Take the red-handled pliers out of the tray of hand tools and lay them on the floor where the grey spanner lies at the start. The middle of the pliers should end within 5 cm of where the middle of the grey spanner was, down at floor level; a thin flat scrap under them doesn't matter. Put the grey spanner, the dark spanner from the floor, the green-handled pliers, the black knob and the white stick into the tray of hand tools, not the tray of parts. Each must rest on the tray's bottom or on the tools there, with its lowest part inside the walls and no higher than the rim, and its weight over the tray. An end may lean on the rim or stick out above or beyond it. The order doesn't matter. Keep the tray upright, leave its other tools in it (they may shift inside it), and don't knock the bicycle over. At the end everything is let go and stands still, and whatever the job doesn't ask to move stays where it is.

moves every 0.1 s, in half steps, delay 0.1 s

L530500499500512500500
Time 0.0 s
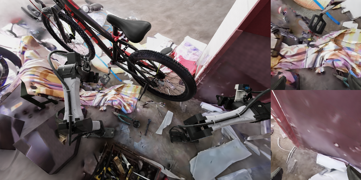C559 R634652332508555583600498492092 L428651364503587550600499495092

L560502497498522500500
L578502497498528500500
L581502491498530500500
L581502485498530500500
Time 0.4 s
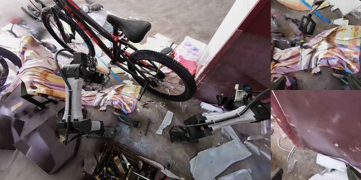C559 R634652332508555583600498492092 L440651364512587548598499478092

L577502483498528500500
L576500477500526500500
L575500471500528502500
L571500470500526502500
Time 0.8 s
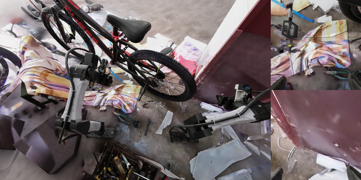C559 R634652332508555583600498492092 L455652361521588543592498460092

L568496464500526502500
L568496458500528502500
L564496458500526500500
L561494455502526500500
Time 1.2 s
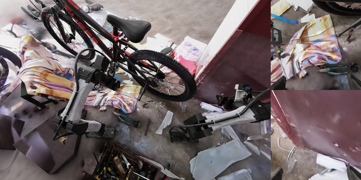C559 R634652332508555583600498492092 L468653354528589537582498443092

L559496449502528500500
L554496447502526500500
L552494444502526500500
L551494438502528500500
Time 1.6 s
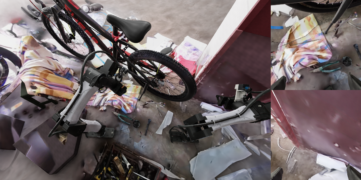C559 R634652332508555583600498492092 L480653346534589531571498429092

L546494440502526500500
L541494437502528500500
L539494433502528502500
L535494436502526500500
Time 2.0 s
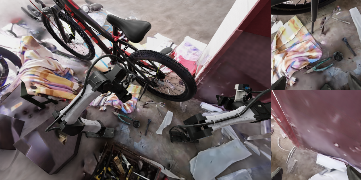C559 R634652332508555583600498492092 L489653335538590523556498417092

L530494432502526500500
L528494428502528500500
L524494431502526500500
L518494429502526498500
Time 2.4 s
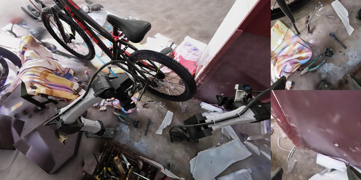C559 R634652332508555583600498492092 L496654322541590515539498408092

L516494426502528498500
L512494430502526498500
L508494427502528500500
L504496427502526500500
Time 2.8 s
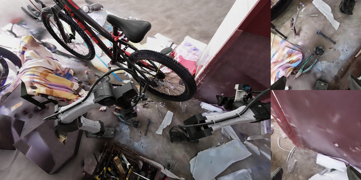C559 R634652332508555583600498492092 L499654309542590507522498402092

L502494433502524500500
L497494458502514498500
L494494466502512498500
L492494469502510498500
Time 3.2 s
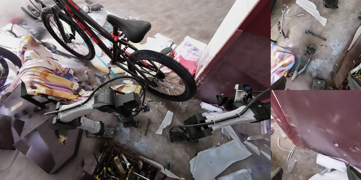C559 R634652332508555583600498492092 L500654300542591502509498400092

L492492467502512498500
L491494473502510498500
L492492479502508498500
L492492483502506496500
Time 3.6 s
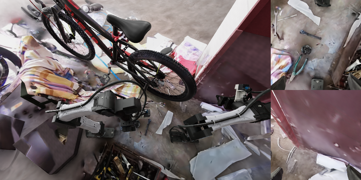C559 R634652332508555583600498492092 L500654294541591498501498400092

L492492485502504496500
L492492485502504496500
L494492485502504496500
L495492491
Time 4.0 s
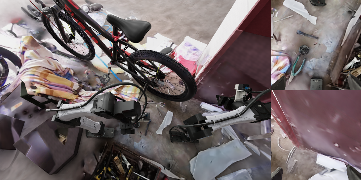C559 R634652332508555583600498492092 L500654291541591497497497400092

L496492496
L494492501
L494492501
L494492501
